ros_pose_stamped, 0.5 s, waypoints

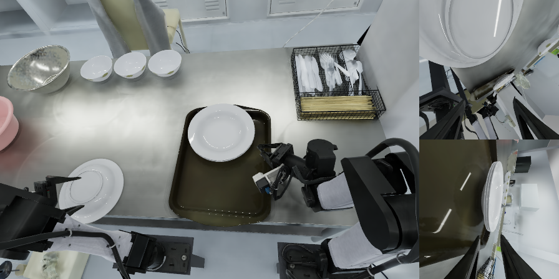R 305 -80 67, 59 74 -32, 21 24 95, 31. L 139 446 129, 52 -48 -71, 83 9 55, 75. Camera -24 -23 713, 49 15 -86, 7 -99 -13
right_pose: {position: {x: 0.3053, y: -0.0801, z: 0.0667}, orientation: {x: 0.272, y: 0.765, z: 0.552, w: 0.190}}
right_gripper: {position: 0.0306}
left_pose: {position: {x: 0.1393, y: 0.4457, z: 0.1290}, orientation: {x: 0.673, y: 0.632, z: 0.025, w: 0.382}}
left_gripper: {position: 0.0753}

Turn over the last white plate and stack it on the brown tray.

right_pose: {position: {x: 0.3193, y: -0.1329, z: 0.1500}, orientation: {x: 0.448, y: 0.694, z: 0.547, w: 0.136}}
right_gripper: {position: 0.0479}
left_pose: {position: {x: 0.1048, y: 0.4501, z: 0.1170}, orientation: {x: 0.307, y: 0.825, z: -0.082, w: 0.467}}
left_gripper: {position: 0.0755}
